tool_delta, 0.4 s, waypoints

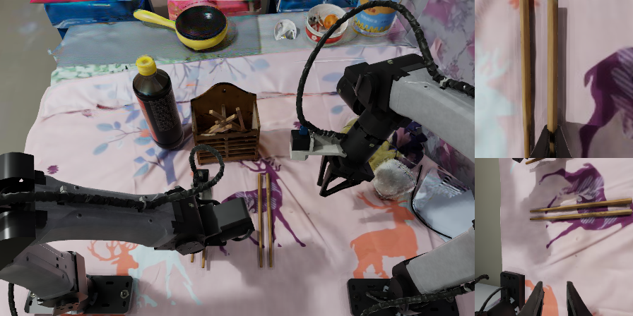R 159 597 268, -41 84 -35, 1 39 92, 25. L -76 716 234, 1 92 40, 100 -1 0, 7. Camera 733, -1 87 49, 100 1 0

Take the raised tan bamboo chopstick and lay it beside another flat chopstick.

R500500500500499500501 L502497502503501501493
